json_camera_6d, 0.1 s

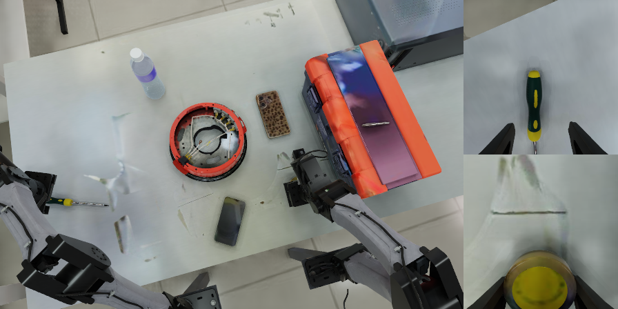R 201 98 938, -5 0 100, 97 -24 5, 66. L -516 114 888, -19 22 96, 9 -96 24, 58. Camera 949, 0 -25 -97
{"right": {"position": [0.201, 0.098, 0.938], "rotation": [-0.242, -0.970, -0.011, 0.969, -0.242, 0.054], "gripper": 0.066}, "left": {"position": [-0.516, 0.114, 0.888], "rotation": [-0.976, -0.138, -0.166, 0.095, -0.965, 0.245], "gripper": 0.058}}

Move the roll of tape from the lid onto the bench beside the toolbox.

{"right": {"position": [0.201, 0.098, 0.938], "rotation": [-0.249, -0.968, -0.002, 0.967, -0.249, 0.055], "gripper": 0.091}, "left": {"position": [-0.516, 0.117, 0.882], "rotation": [-0.976, -0.149, -0.157, 0.106, -0.961, 0.255], "gripper": 0.058}}
